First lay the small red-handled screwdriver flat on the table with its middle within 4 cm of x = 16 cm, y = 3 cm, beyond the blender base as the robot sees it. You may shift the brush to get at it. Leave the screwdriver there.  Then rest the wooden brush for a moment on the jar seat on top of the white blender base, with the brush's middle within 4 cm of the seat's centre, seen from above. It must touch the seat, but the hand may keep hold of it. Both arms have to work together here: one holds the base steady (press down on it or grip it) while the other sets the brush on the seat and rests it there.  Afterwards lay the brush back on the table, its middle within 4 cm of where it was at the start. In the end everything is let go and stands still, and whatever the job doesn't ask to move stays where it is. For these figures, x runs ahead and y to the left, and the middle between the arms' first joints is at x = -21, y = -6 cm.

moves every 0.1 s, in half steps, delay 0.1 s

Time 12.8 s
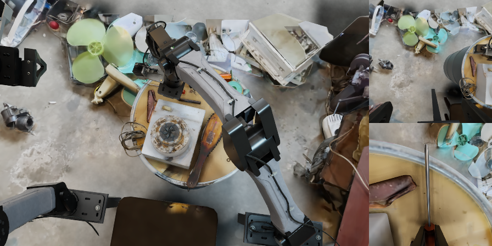C575 R492704331488599507527497596013 L419633318508590544599499485092

R500506500
R499504503501500502514
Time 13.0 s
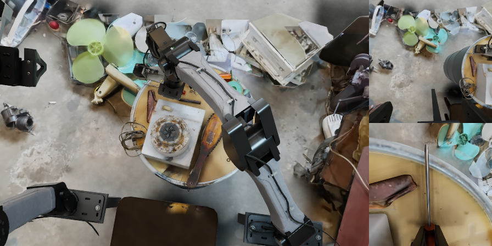C575 R492705331488599506527497596013 L419633318508590544599499485092

R499500503501500502510
R498500504501500502508
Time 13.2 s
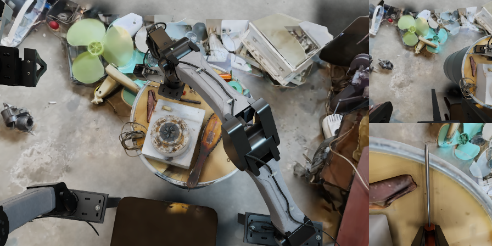C575 R492705331488599506527497596019 L419633318508590544599499485092

R498498504
R498498504
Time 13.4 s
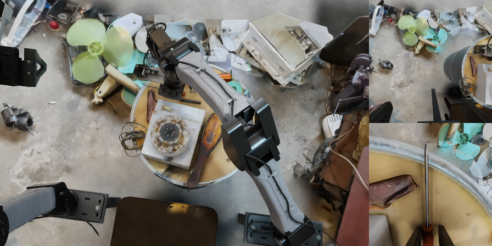C575 R492706330488599506527497596023 L419633318508590544599499485092

R498498504
R499480503 L508506498498502497500
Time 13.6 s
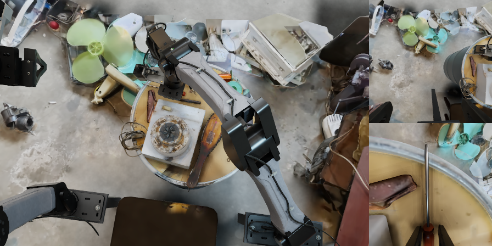C575 R492706330488599506527497596023 L419633318508590544599499485092

R499462503503500505500 L515510498494502494500
R502432503504500507500 L525518494492504491491
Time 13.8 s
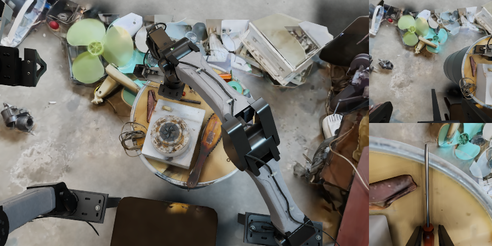C575 R492706330488599506527497596023 L419633318508590544599499485092

R502402503504500511500 L535524493488506488491
R502390503506500513500 L534526491487506487495
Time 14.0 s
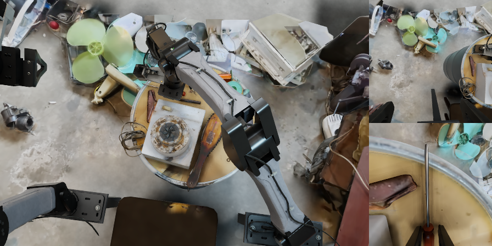C575 R492705330488599506527498596023 L420633318508590543599498484086

R513374490509512518500 L543530490484506482492
R529364478511524522500 L551538488479506477492
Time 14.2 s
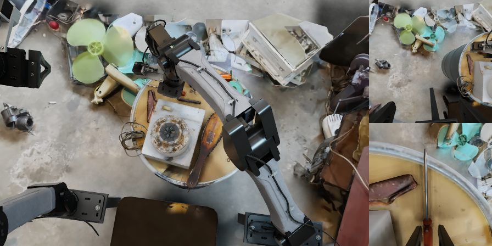C575 R492702331488599507528497596023 L422635317511590541598496483082

R527378479510522520500 L545534489483506480500
R526386489514532524500 L553538487479506477491
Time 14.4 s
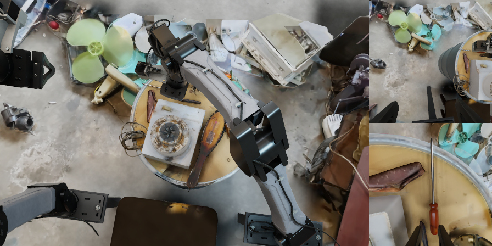C575 R495696327487599507532498595023 L425637317514591538598492481076

R529406490514540527500 L558538484478508476491
R541418475511548526500 L571544483476510472486
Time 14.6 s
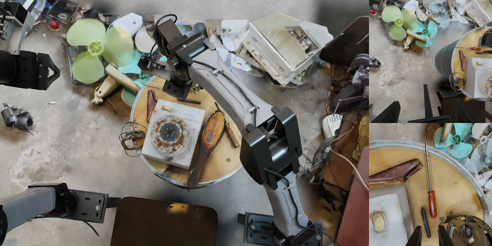C575 R497690326485598510539496592023 L428639316518592534597488480070

R541408480515552528500 L573548482474510469491
R537398487520552530500 L574548483474510469487
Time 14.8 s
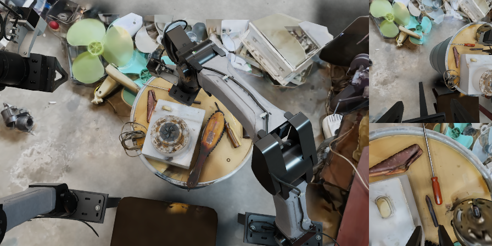C575 R502689322485598511549498587023 L432643315524593528596482478061

R538396489522554529500 L574544488476508468491
R537404484521554527500 L575542490476510468486
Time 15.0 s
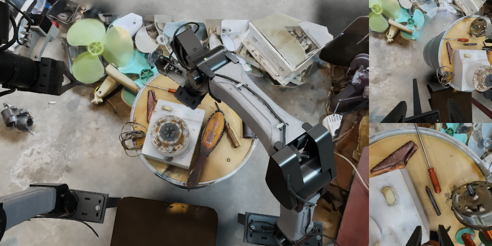C575 R505684319482597516559498581023 L437646313530593522594475477053

R540414478519556524500 L577540489476508468491
R538426466519558519500 L577538489476508468487
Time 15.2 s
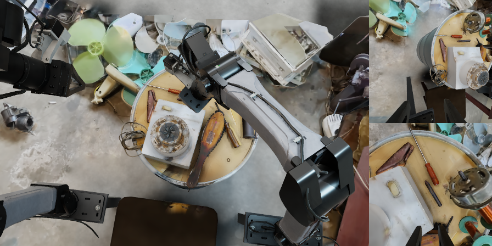C575 R508680316480596520569499573023 L441650312535592515592469476044

R535434458519560516500 L576538487478510467491
R530444445521560511505 L576538487478510467486
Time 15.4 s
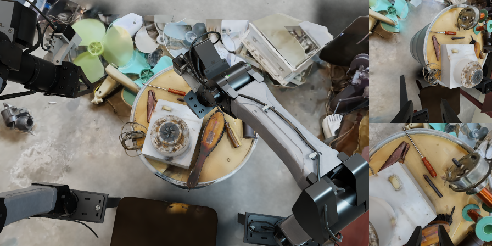C575 R512678312480595524578500563023 L446653311541591509589462476036

R520450437522560510505 L576538487475508466491
R517454431521558508505 L578538486475508466487
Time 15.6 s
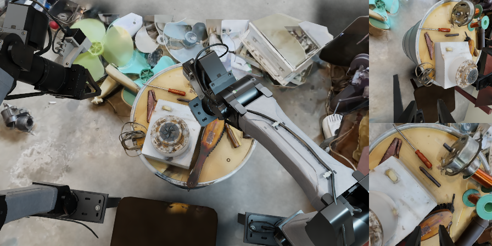C575 R514677306483595528586500552026 L451657310546589504586456475027

R520458432520562509500 L578538486475508466491
R526460435520564509500 L579540483476508468488
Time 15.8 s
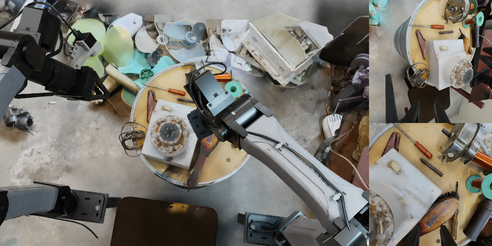C575 R515676299487594532591498541029 L455660310551586497583449476019

R530462430519566508500 L581540484476508468493
R536466424516566504500 L583544483477508470494
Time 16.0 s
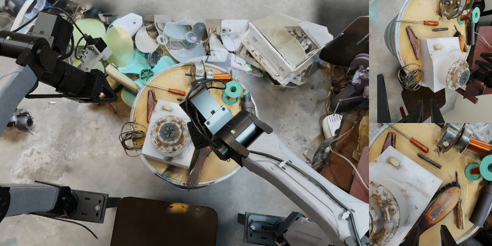C575 R515675293490593536596499529029 L460664309556582492579444477010

R542470419515566502500 L585546482478506471500
R545476417513566502506 L580548482483504475500
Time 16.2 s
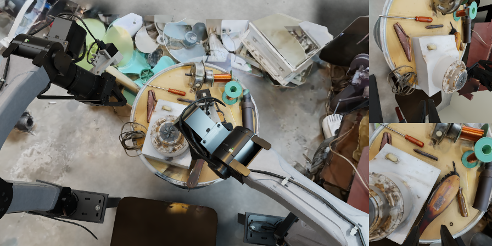C575 R515674287494592540599499516029 L466668307560579486576439477004

R547478416513568502506 L574546483488502479500
R532488418512564500508 L561536489491498485496
